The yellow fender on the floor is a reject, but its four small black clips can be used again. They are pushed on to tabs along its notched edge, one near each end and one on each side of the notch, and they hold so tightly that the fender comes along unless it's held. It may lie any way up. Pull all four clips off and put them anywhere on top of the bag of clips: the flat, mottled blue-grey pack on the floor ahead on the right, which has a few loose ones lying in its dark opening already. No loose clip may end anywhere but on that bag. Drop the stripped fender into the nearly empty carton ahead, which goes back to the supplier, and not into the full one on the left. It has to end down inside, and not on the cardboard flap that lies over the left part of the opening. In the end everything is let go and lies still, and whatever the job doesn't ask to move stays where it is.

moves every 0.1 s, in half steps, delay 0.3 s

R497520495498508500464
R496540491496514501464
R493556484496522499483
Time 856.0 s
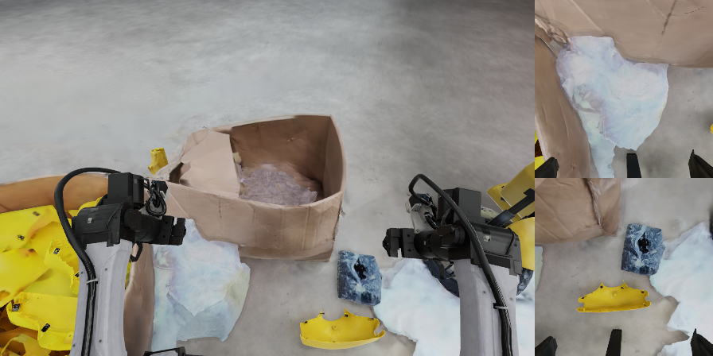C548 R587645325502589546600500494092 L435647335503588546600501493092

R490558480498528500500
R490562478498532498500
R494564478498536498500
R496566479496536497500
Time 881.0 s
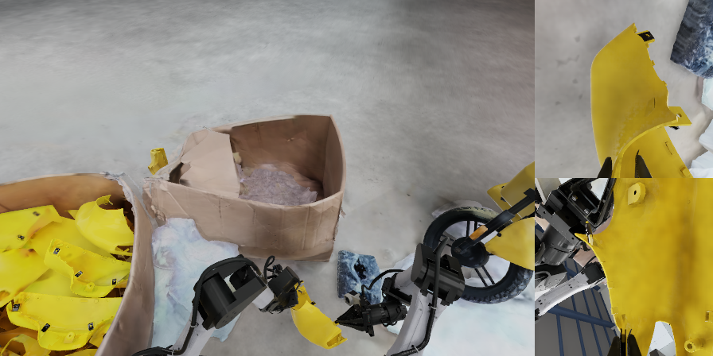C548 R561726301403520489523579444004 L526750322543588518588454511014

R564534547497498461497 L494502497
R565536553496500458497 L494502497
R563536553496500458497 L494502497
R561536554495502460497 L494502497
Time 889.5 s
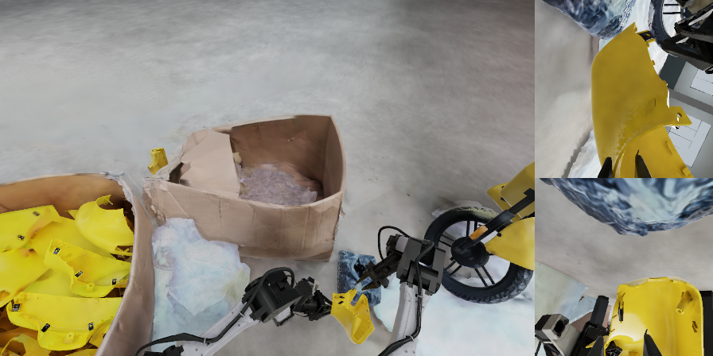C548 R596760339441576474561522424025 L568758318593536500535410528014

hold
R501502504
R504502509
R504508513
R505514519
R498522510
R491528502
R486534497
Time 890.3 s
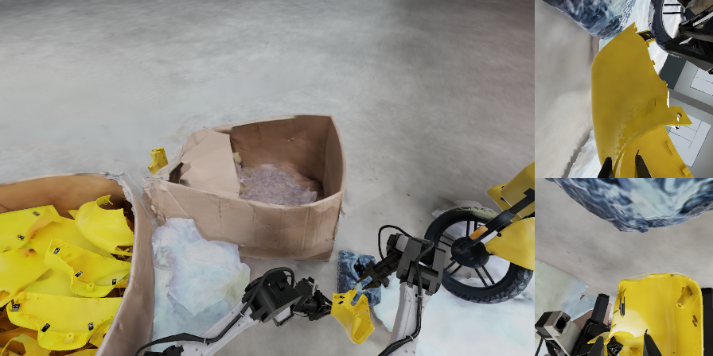C548 R596759340441576474561522424025 L568758318593536500535410528014

R483538495
R480540488
R478536486491502502500
R480532486491500502500
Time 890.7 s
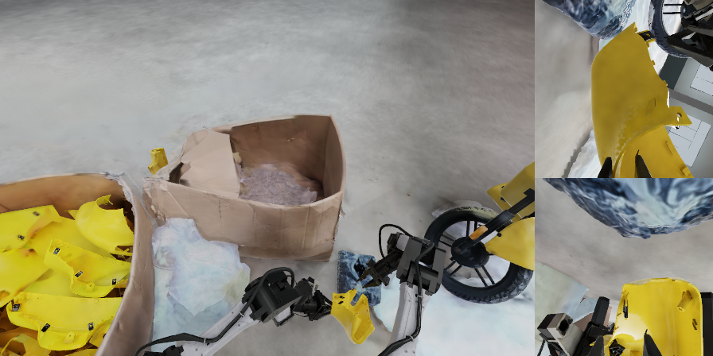C548 R597759341442578476562523425025 L568758318593536500535410528014

R480530488491500502500
R480530488493500503500
R480530488493500503500
R480530488491500502500
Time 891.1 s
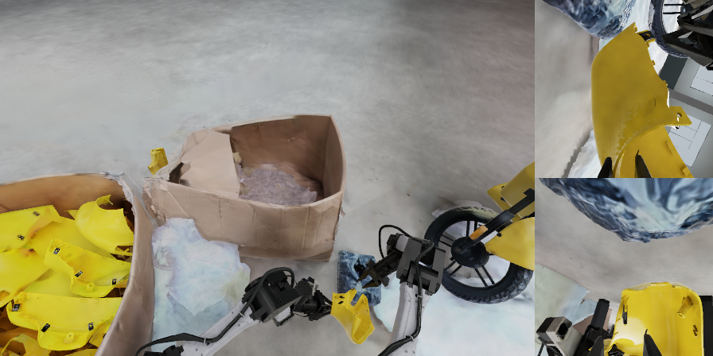C548 R597760341442578476561523424025 L568758318593536500535410528014

R482526488491500502500
R489518492
R500506502
R503498507
R503498507
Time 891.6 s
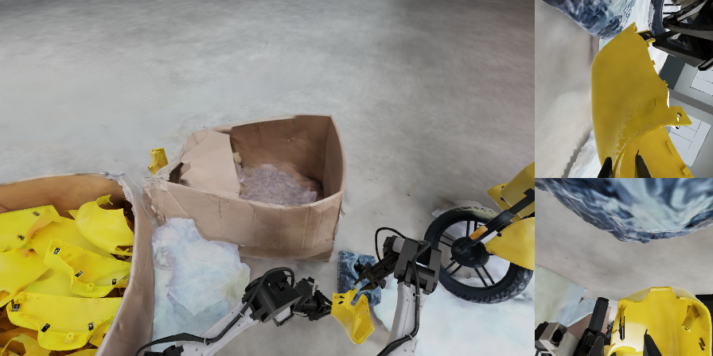C548 R594764339441575472561520424025 L568758318593536500535410528014

R505498505
R505498505
R503498505
R503498505
R503498505
R503498505
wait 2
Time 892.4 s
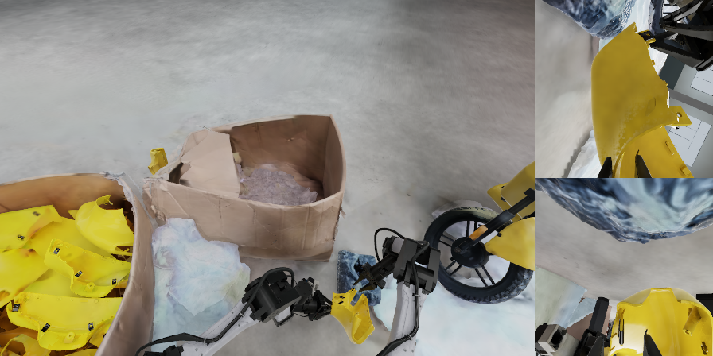C548 R594764339441576473561520424025 L568758318593536500535410528014

hold
hold
R500500500500500500490
R500500500500500500490
R500500498500500500485
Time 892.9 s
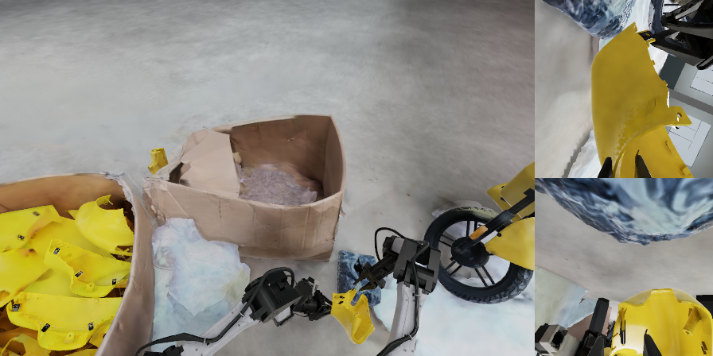C548 R594764339441576473561521424025 L568758318593536500535410528014

R500500500500500500488
R500500500500500500492
hold
hold
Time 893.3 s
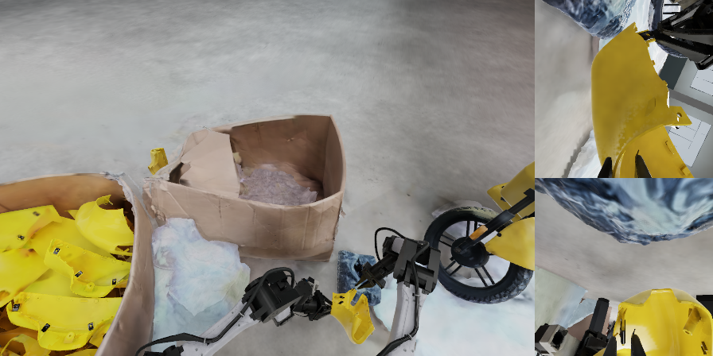C548 R594764339441576473561521424004 L568758318593536500535410528014

R506492501500500500526
R511486504500500500526
R521474508500500500516
R527466509
R523476506
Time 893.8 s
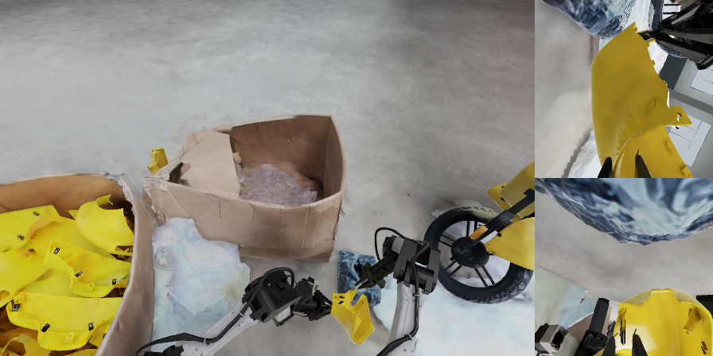C548 R594763340441576473561521424025 L568758318593536500535410528014

R520488502
R513494496
R511496496
R509496494
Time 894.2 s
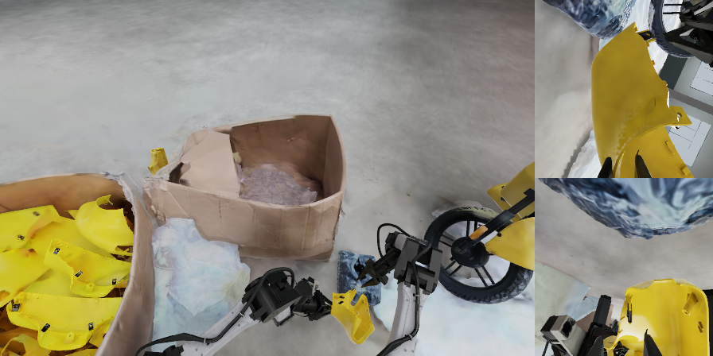C548 R596760342440576473561521423025 L568758318593536500535410528014

R509496494
R507498493
R507498495
R503498496
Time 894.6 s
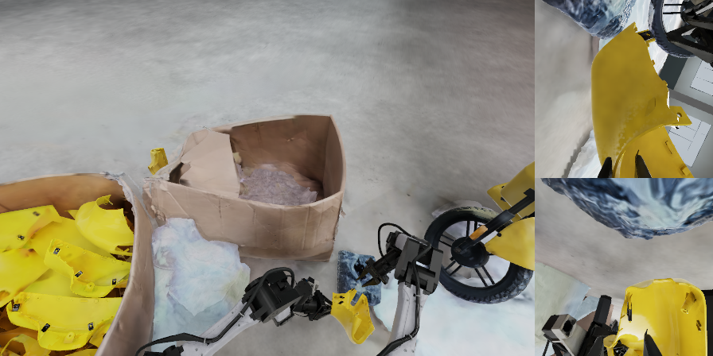C548 R597759342440576473561521423025 L568758318593536500535410528014

hold
hold
hold
R494506499
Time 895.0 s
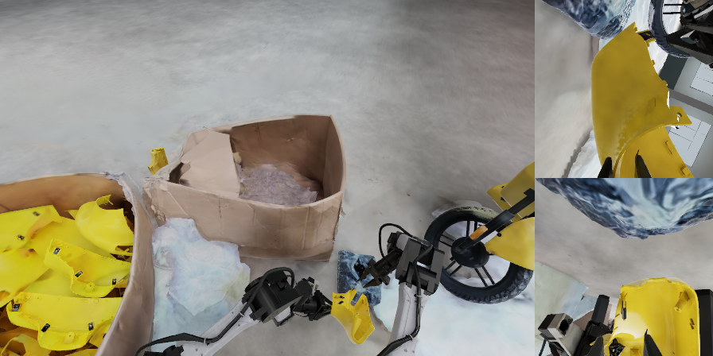C548 R598759341441576473562521424025 L568758318593536500535410528014

R490512498
R489516496
R483516493
R479518490
R479518490
R478520490
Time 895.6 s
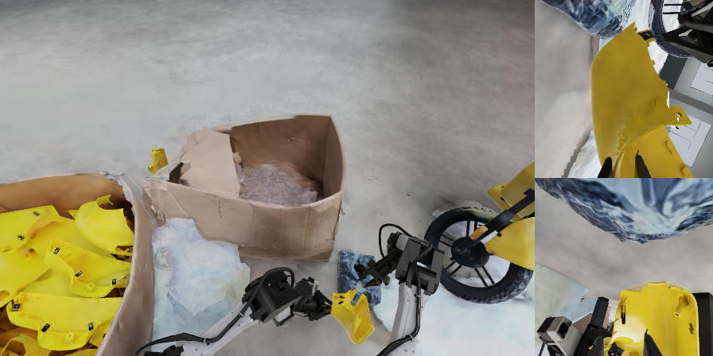C548 R598761341441577474562521424025 L568758318593536500535410528014

R479516492
R479512492
R479508492
R481508494
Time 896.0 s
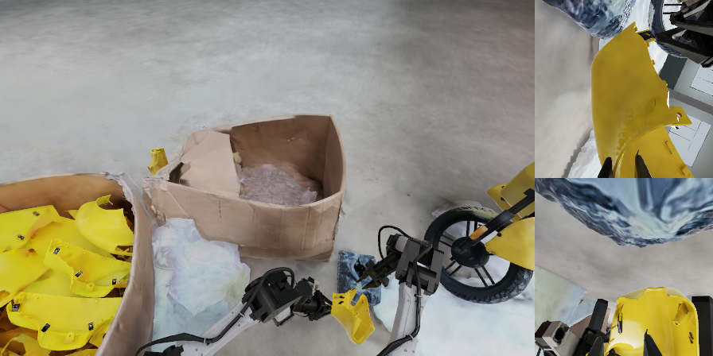C548 R597763341442577474562522424025 L568758318593536500535410528014

R480508496
R482506497
R484506497
R488504498
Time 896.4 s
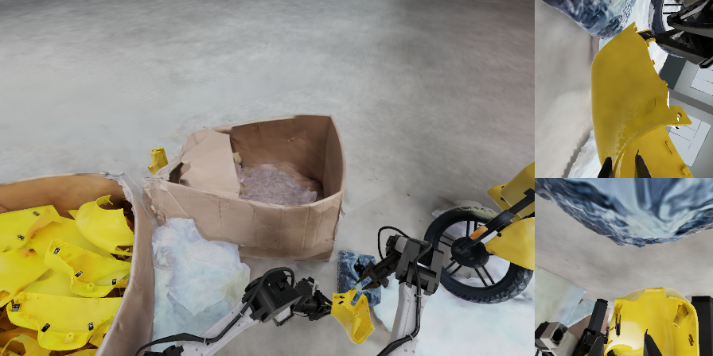C548 R597763340442577474562521424025 L568758318593536500535410528014

R494504499
R496504497
R496504497
R498504498
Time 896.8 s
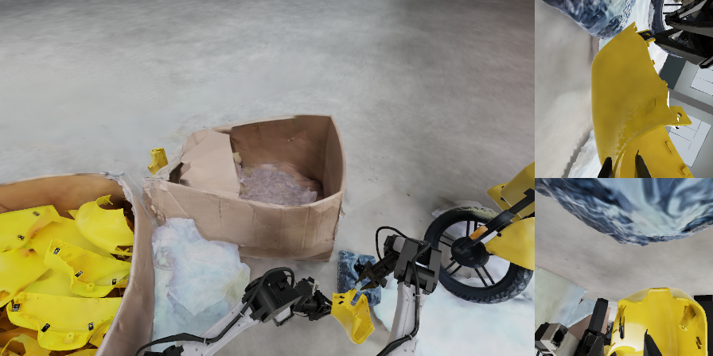C548 R595763340441576473562521424025 L568758318593536500535410528014

hold
hold
R498502498500500500490
R500502500500500500490
R500500500500500500485
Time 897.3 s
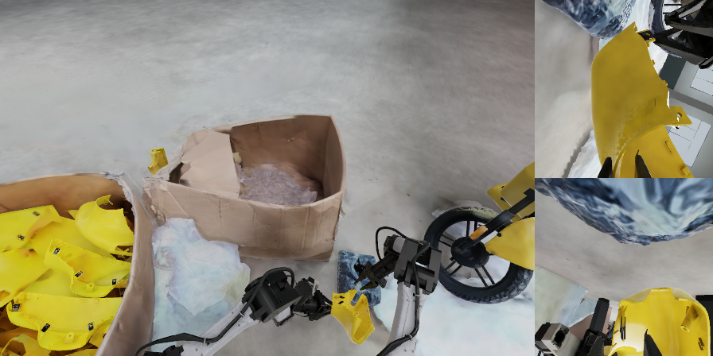C548 R595763340441576473561521424025 L568758318593536500535410528014

R500500500500500500487
R500500500500500500492
hold
hold
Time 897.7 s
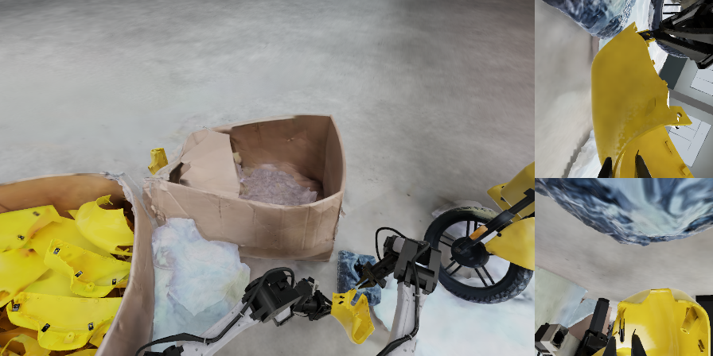C548 R595764340441576473561521424005 L568758318593536500535410528014

R506492503500500500526
R511484506500500500526
R522472510500500500516
R533466518
R531476518507500497500
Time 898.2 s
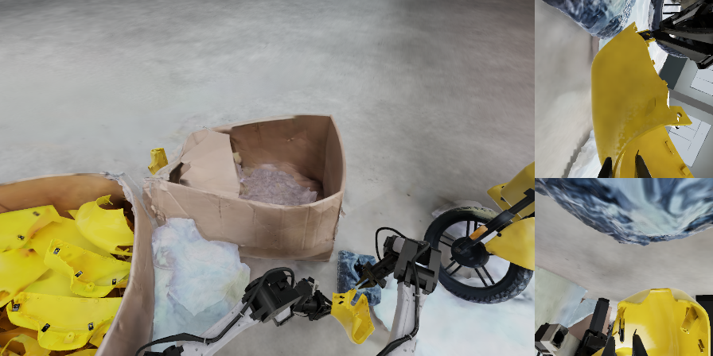C548 R595763339440576473561520423018 L568758318593536500535410528014

R524488511507500497500
R521492506
R521492506
R521492506505498497500
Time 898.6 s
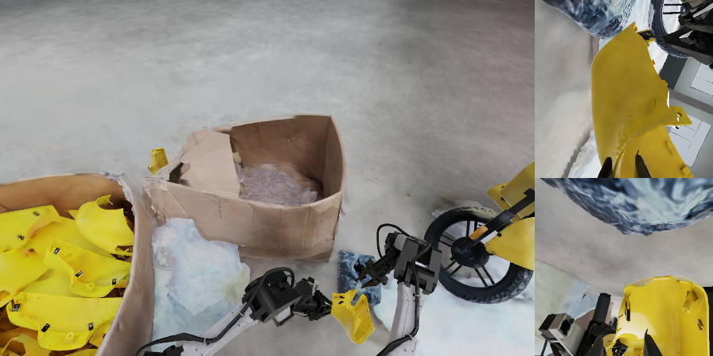C548 R596760341440575472561520423026 L568758318593536500535410528014

R519492506
R517494505
R512496502
R507496503
R504496501
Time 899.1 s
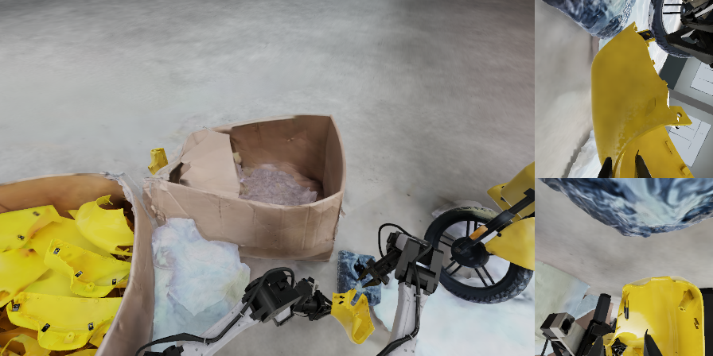C548 R597759341440575473561521423026 L568758318593536500535410528014

hold
hold
hold
hold
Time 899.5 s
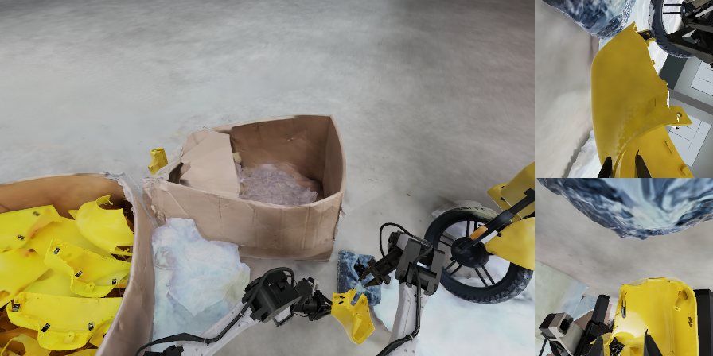C548 R598759341441576473562521424026 L568758318593536500535410528014

R492506499
R487514495
R481518492
R476516489
R481510492
R481510494
